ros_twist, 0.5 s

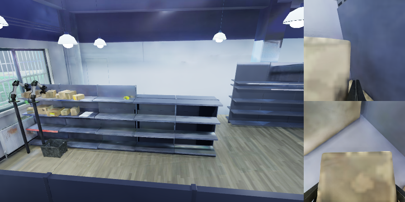R 445 -109 69, 40 46 -80, 75 -66 -1, 94. L 538 312 91, 64 9 -76, 77 -14 62, 0. Camera -2938 -3084 1066, 95 10 -30, 10 -99 0

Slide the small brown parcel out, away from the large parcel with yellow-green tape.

right_twist: {linear: {x: 0.000, y: -0.001, z: 0.000}, angular: {x: 0.00, y: 0.00, z: 0.00}}
right_gripper: {position: 0.094}
left_twist: {linear: {x: -0.005, y: 0.004, z: 0.004}, angular: {x: 0.00, y: -0.01, z: -0.01}}
left_gripper: {position: 0.001}
